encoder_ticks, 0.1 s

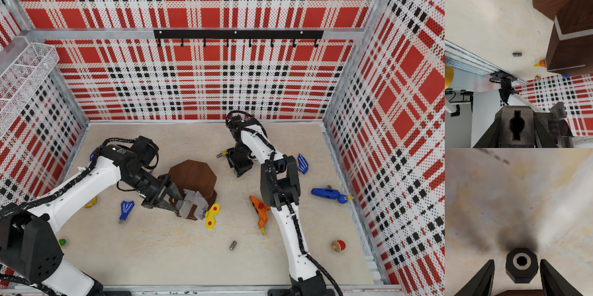R joints 18 148 135 -77 -8 81, 462 -127 22, -4 14 -99, -89 -46 -2, 50. L joints -26 93 77 -67 46 -93, 227 61 185, -22 -69 -68, 91 -39 10, 30. Camera -124 -61 876, 64 -1 -77, -1 -100 1
2258,3731,3582,1170,1952,2968,50,1754,3101,2924,1291,2571,987,30

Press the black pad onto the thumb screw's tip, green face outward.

2254,3728,3581,1156,1941,2958,50,1754,3101,2924,1291,2571,987,0
